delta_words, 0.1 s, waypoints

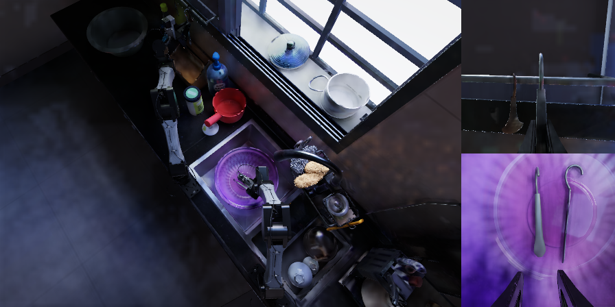R 116 1220 227, -21 97 14, 57 0 82, 38. L -199 767 907, 67 -32 66, 70 -2 -72, 10. Camera 1101, 0 94 34, 100 0 0

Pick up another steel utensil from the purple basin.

R left 5 down 15 cw 1 tipleft 1 open 1 L right 4 away 3 tipaway 0 close 5
